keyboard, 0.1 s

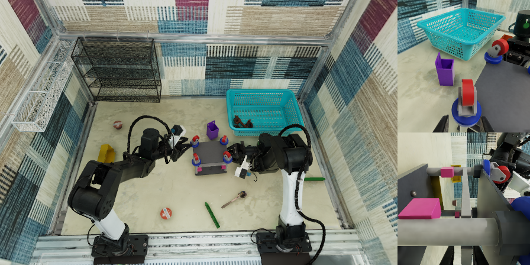R 119 902 517, -100 1 -5, -1 -100 2, 20. L -36 837 532, 80 32 50, 54 -4 -84, 30. Camera 982, 1 82 57, 100 -1 0

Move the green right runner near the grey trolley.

R> d1 f1 w1 L> x1
